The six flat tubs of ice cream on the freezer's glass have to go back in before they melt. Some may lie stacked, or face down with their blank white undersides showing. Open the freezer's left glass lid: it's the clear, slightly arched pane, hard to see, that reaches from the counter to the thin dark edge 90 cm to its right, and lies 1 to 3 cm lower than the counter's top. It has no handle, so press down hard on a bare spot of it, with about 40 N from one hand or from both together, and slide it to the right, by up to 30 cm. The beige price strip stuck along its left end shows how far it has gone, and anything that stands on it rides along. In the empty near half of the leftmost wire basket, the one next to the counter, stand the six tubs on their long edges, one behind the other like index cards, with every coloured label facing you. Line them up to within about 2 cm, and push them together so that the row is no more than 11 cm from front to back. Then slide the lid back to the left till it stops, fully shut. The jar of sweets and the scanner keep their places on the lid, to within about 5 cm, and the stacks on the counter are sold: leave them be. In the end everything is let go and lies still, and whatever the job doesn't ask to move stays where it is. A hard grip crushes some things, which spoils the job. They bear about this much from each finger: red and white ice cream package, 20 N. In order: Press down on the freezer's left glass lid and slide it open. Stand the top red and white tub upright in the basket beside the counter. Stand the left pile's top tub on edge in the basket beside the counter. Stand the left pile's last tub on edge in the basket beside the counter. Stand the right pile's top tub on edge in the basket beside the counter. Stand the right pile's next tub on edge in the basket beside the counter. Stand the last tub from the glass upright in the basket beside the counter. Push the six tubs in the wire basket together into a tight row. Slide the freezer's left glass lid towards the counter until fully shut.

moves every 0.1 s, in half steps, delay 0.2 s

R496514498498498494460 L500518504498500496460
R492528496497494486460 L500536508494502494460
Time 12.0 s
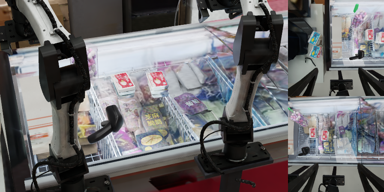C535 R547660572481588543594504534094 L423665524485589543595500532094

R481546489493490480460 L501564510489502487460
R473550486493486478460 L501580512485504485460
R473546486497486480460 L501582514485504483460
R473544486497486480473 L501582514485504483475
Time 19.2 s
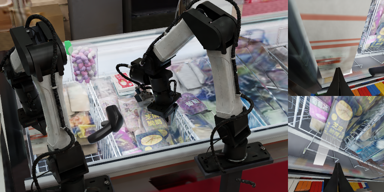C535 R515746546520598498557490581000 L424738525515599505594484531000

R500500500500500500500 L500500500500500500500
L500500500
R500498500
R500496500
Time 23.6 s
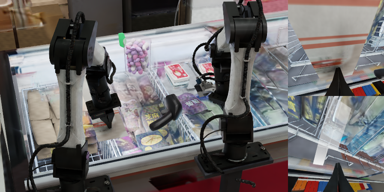C535 R566747561518598496562492578000 L474742539514599502595486530000

R536550502494490506500 L547576483486494505500
R532550500493492510500 L543578480486496507500
R524550497495494510500 L535580480486498507500
R520550497495496510500 L531580478488500507500
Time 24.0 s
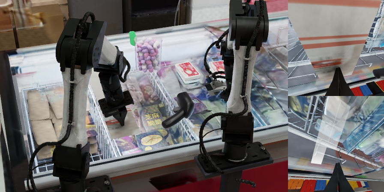C535 R575747564521598496560491580000 L483742542516599502594485531000

R514552495495496510500 L527580475488500507500
R510554495493496512500 L523582475488498507500
R510554495493496512500 L523584475486500507500
R510554495493496512500 L523584475486500507500
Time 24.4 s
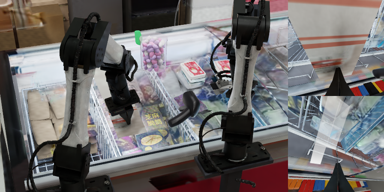C535 R579747565521598496559491580000 L488742543516599502594484532000

R504554492495496512500 L518584473486500507500
R502554492495498512500 L514586473487500509500
R500554492495498512500 L514586473487500509500
R499554490495498512500 L512586471487500509500
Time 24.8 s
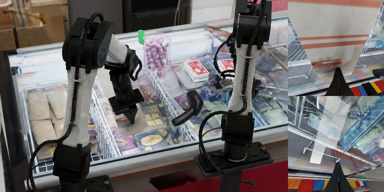C535 R582747566521598496559491580000 L491742544516599501593484532000

R497554490495498512500 L508586470487502509500
R493556490495498512500 L506588470487502509500
R491556487495498512500 L504588470487502509500
R500500500500500500500 L500500500500500500500
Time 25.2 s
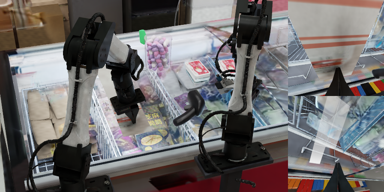C535 R583747566521598496559491581000 L492742544516599501593484532000

hold
R500500502 L500502498
L504502500
L504502500
L504502500
L504502500
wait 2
R498490492496500504540 L497488490496500502540
R493478480492500504540 L493474480490500503540
R487456479490500507540 L485442479492500502529
R483436483493502510540 L479414479494502498505
R471410524509508515540 L464388504509504486500
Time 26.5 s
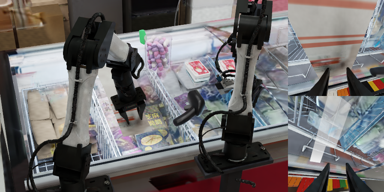C535 R583747564521597492558494581042 L492740544517599499593484533040

R455396554523512521521 L445374525521506477500
R444414569529516526505 L428394528524508473500
R436438569529518528500 L427418520522510473500
R438458563527518526500 L441440513520514473500
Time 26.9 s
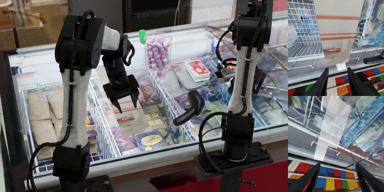C535 R581735568516598494562494578085 L486727545521598503592479532044

R438464563527520526500 L445444509520516473500
R440464569529520526500 L444442507520518473500
R442464571529520526500 L446440505519516475500
R444462577529520526500 L445434509524516473500
